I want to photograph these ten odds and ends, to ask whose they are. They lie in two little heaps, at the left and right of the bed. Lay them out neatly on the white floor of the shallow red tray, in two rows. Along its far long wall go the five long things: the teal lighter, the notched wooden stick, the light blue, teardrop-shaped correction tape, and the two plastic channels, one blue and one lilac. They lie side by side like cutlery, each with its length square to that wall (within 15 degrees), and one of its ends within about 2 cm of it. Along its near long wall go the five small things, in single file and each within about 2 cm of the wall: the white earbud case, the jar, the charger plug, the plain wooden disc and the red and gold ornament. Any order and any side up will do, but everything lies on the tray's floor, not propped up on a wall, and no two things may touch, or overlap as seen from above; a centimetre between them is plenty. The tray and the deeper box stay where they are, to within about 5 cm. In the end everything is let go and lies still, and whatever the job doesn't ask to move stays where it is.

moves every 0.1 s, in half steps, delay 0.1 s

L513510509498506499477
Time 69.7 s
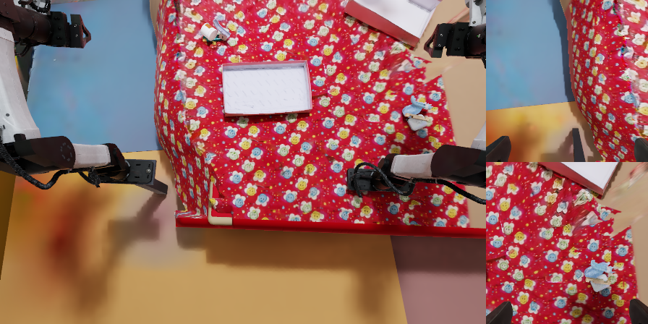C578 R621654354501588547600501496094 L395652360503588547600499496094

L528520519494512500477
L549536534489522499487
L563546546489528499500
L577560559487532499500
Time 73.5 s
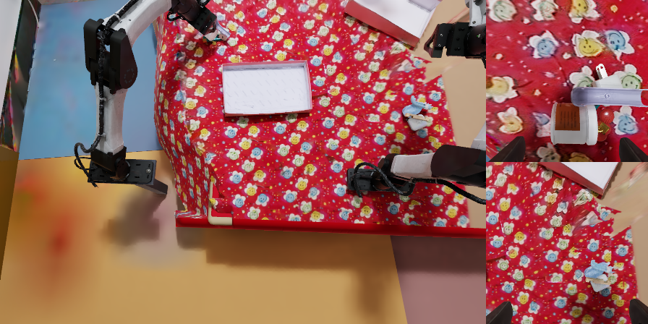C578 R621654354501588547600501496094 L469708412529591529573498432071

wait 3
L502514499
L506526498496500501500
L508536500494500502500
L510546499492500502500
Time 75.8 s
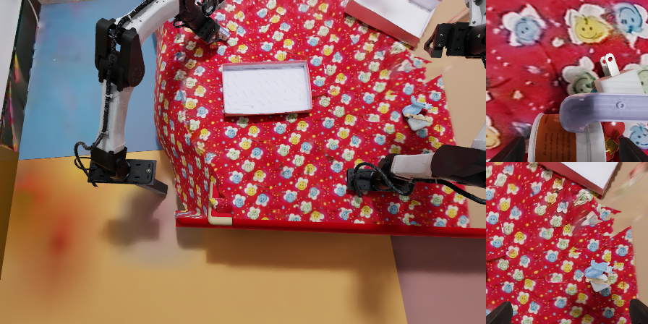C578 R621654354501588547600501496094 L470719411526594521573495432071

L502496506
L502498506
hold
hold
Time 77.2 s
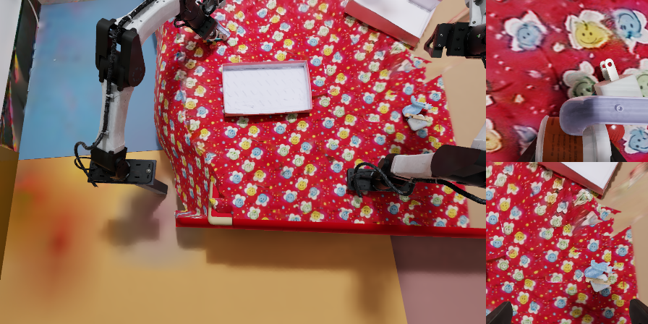C578 R621654354501588547600501496094 L470718412527594522573496432043

R513534496494522508460 L500476500503500497490
R521556494493540512474 L500454500507500496490
R529560494496556516494 L500434500511498495490
R538556493502572516500 L505400490514494492490
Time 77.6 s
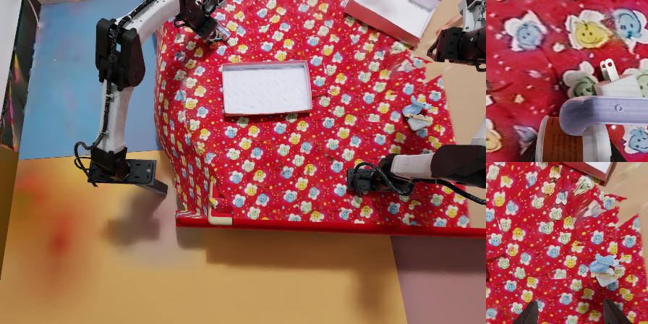C578 R622661353500591541599505487051 L470718412527594522573496432043

R541550497509580516500 L512368482520490490490
R542548501513584515500 L540358443517474493490
R542546502515586515500 L562366405512460499490
R543544504518588513500 L581408375507442502490
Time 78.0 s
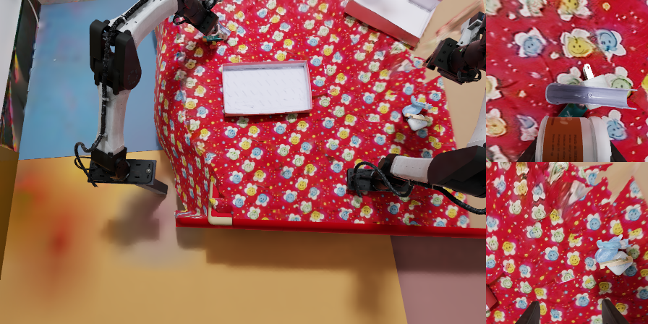C578 R625673350506593537587513453050 L474707409528592529577496436043

R543544504520590513500 L580450359500428506490
R542542502523590514500 L561480364502416508490
R545542504523590514500 L542486378510408505490
R547542503523590514500 L532480387521406500490
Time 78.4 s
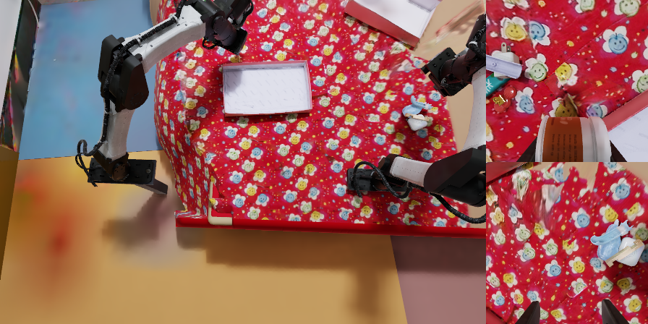C578 R629683349513592537561522423050 L495702386519592535590498456043

R547544505522590512500 L531474391530406496490
R547548503522590512500 L530474400535418490490
R548552501520590513500 L528482409536428488490
R552556500518588512500 L521496429533442491490
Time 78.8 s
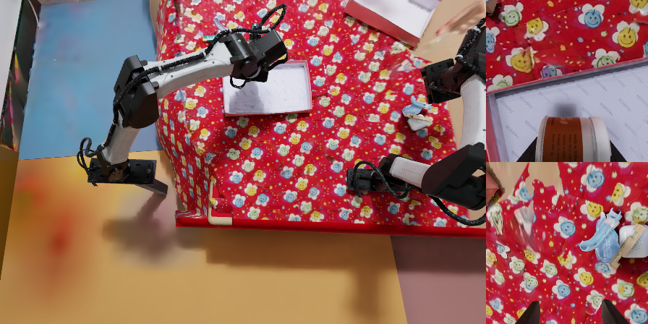C578 R633694348519592534523530407050 L508701365508587548599497488043

R554560499513584511500 L515512444530452496490
R550560500503568510500 L507522460523468502490
R545562498492550509500 L499524469519480507490
R539548497489534505500 L493516481513488511490
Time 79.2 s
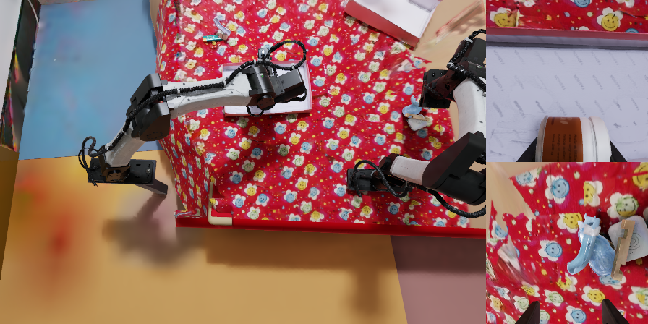C578 R638704347524593529487532406050 L516705352505582557599491505043

R531540493488524501500 L491510490512494511490
R523522491491516498500 L483500499512494511490
R519512493495510497500 L478494504512496511490
R514504492497508497500 L475490507512496511490
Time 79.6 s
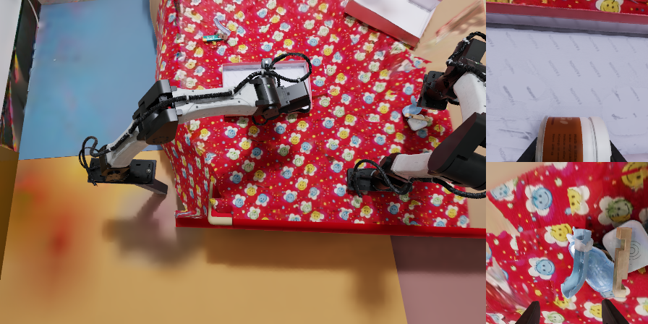C578 R641710347523595522477527407050 L518708349504581558599491506043

R514504492497508497500 L475490507510496512490
R512504490495506497500 L475492507510496512490
R512504490495506497500 L475492507510496512490
R510504491495506497500 L479492506509496510490
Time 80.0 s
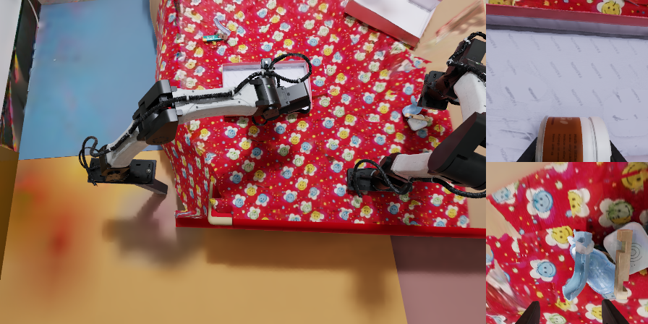C578 R642710347524595522476528407050 L518708349503581559599492507043

R507504494 L485494504507498509490
R503502495 L490496501504500505490
L494498500
hold
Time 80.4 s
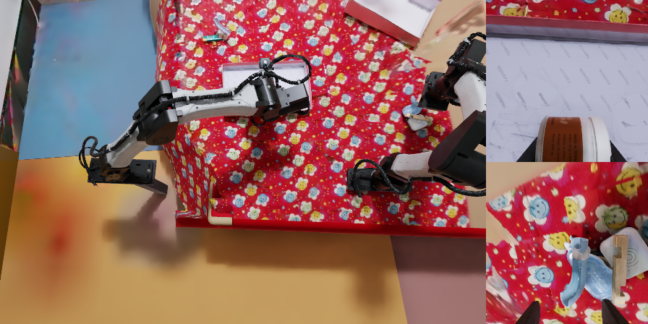C578 R643710347525595520474527407050 L516707350499579562600495508043

hold
hold
R498514501495500504495 L499514496497500503490
R498528501490502507495 L498528492496500507490
R499538502484502509500 L497540490496502509490
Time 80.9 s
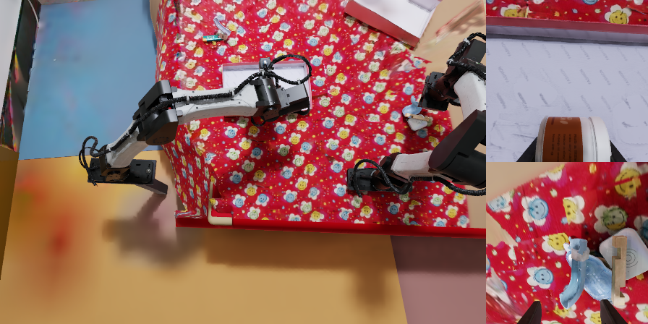C578 R643711346525595519474525407046 L515707350498578562600496508042

R502534506486502508500 L499548488495502512490
R503516510493500504500 L500540492496502507490
R504504515498500501500 L500536492496502507490
R504502515498500501500 L500530494497500505490
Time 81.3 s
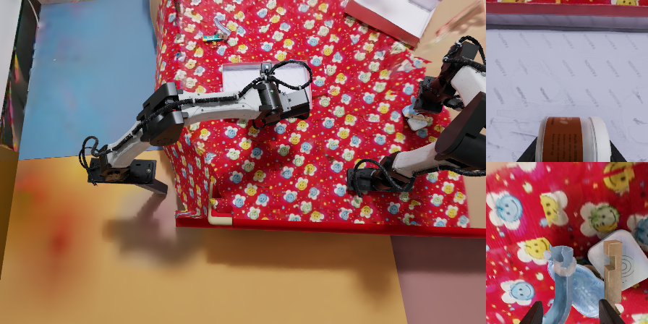C578 R642718345520597509472515405045 L515712349496579561600500507042

R505504517 L500532494497500505490
R504506515499498502500 L500536494498500507490
R504506515499498502500 L500534494498500507490
R505502517 L499528496
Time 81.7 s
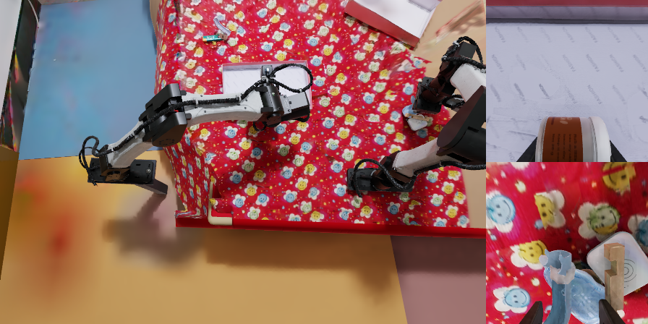C578 R642721345519598506472511405045 L515715348494579561600502506042

R505502517500498500500 L499524498
R505500517500498500500 L501520498499500502490
R505498517 L501518498
R505494517 L501518498
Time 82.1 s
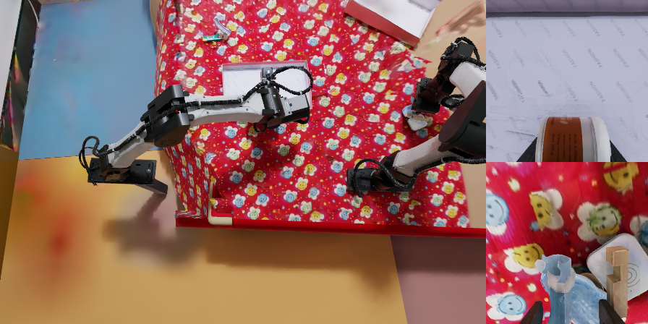C578 R642723345518598503471508405045 L515716348493579560600504506042

R504490515 L501518498
R504490515 L499516498
R504492515 L500514500
R504492513 L500514500
R501494512 L500510500
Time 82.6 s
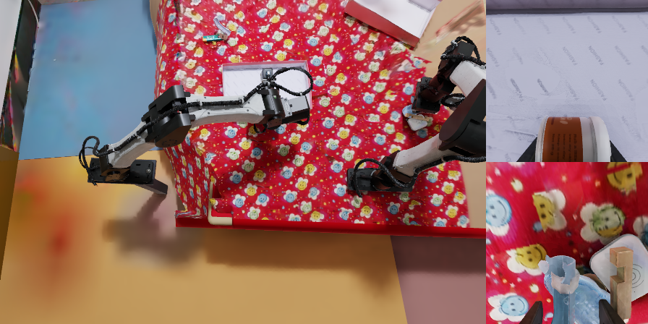C578 R643722346518598503471509405045 L515718347493579560600505506042

R500496508 L502506499
R499498504
hold
hold
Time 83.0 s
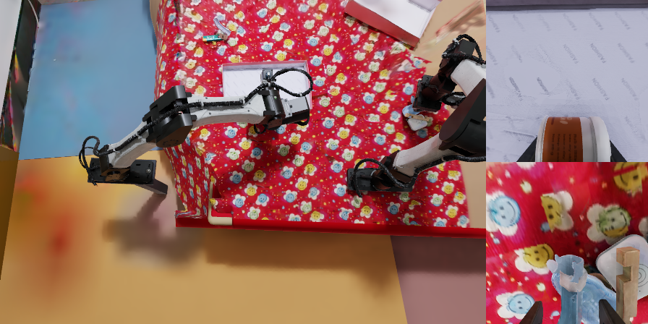C578 R643722347519598504471510405045 L515719347492579560600505506042

hold
R498500501500500500460 L502500499500500500514
R500500500500500500460 L500500500498500501512
R500500500500500500476 L500500500498500501511
R500500500500500500484
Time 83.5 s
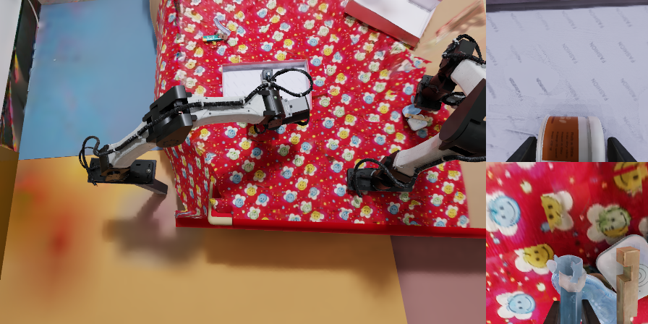C578 R643722347519598504471510405017 L515719347492579560600505506053

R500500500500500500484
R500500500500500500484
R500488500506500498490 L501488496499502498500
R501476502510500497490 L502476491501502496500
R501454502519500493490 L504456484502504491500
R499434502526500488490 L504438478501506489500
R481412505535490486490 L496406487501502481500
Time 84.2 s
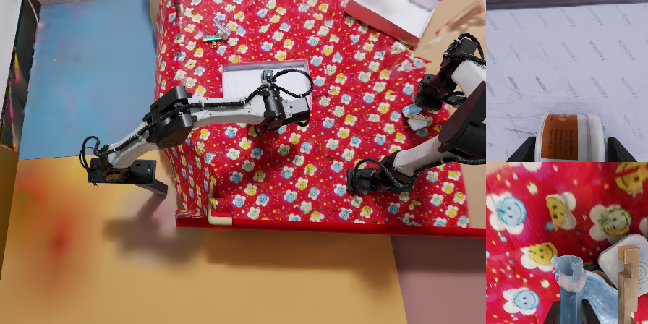C578 R644719348520598508472514405017 L515719346492580560600506506053

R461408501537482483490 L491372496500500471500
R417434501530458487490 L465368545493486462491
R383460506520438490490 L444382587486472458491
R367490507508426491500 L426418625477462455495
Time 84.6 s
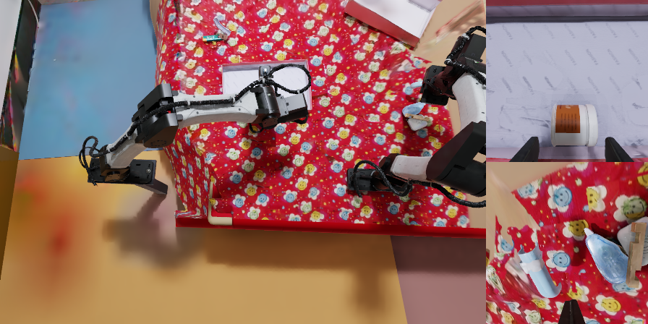C578 R637703351527591531485536408000 L513708347499580559600497507048

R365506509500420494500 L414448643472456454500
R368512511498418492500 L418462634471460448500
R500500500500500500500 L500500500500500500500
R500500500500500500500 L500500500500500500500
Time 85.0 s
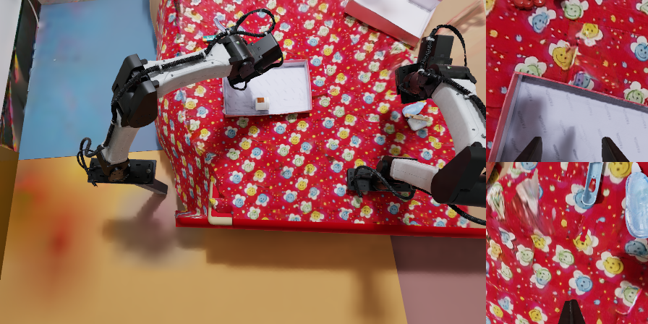C578 R618702353518590540522536409000 L496705371496587549593485534045

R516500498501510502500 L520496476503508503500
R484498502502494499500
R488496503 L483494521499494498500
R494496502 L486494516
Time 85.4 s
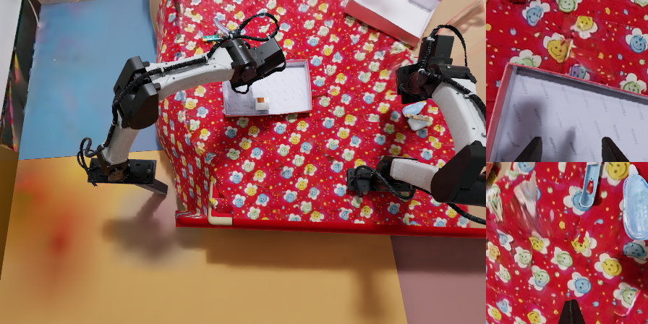C578 R620703353519590539519536409000 L500705368497586550594486530045

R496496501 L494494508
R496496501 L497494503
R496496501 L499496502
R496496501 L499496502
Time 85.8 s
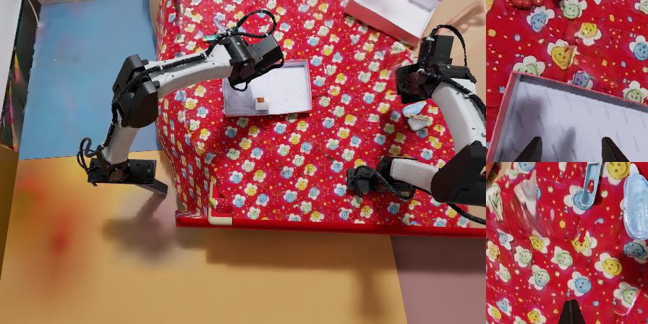C578 R619703353519590539519536409000 L499705369497586550594486531045

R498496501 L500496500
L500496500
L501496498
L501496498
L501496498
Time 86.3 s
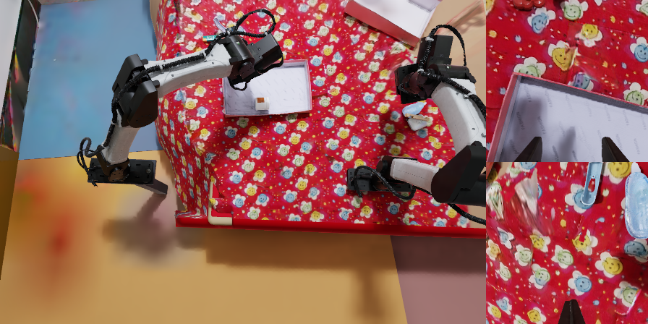C578 R619703353519590540520536409000 L498705369496586550594486531045

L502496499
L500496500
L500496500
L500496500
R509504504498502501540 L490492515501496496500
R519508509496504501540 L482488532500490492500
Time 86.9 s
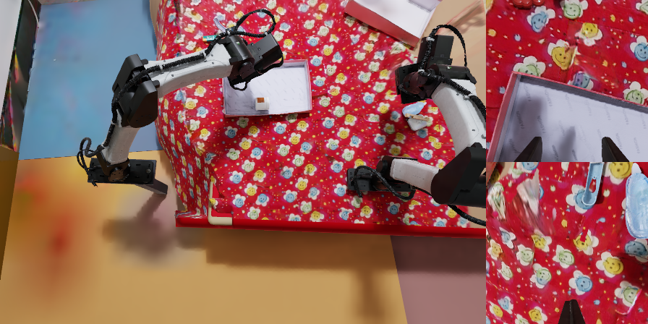C578 R619702353519590540520537409007 L498705369497587550594486531045

R542516515494508500527 L468482555498484484500
R562524520491512498500 L461474574498478478500
R581528529489512499500 L454464594498474465500
R589530535491508496500 L452452609499470454500
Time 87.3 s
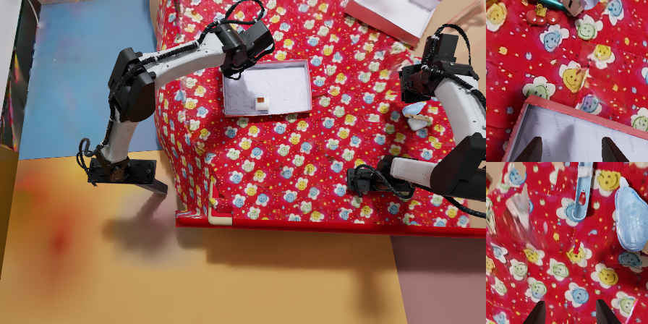C578 R624704353521591536515533407041 L493705376495588547591484539045

R588532537491506498500 L454444617504470447500
R580536533492502500500 L459444618505472445500
R567534531492502502500 L472458606507478452500
R558532527493504504500 L483470594507484459500
